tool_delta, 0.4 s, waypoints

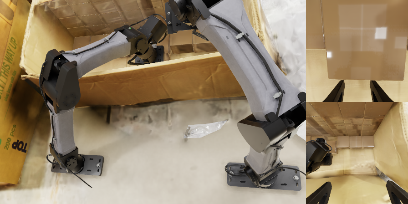R -11 492 436, 6 82 58, 100 -1 -9, 92. L -200 803 537, 0 95 31, 100 2 -9, 43. Camera 853, -23 88 41, 97 25 0

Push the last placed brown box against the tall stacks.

R500500500500500500501 L534508516497510500499
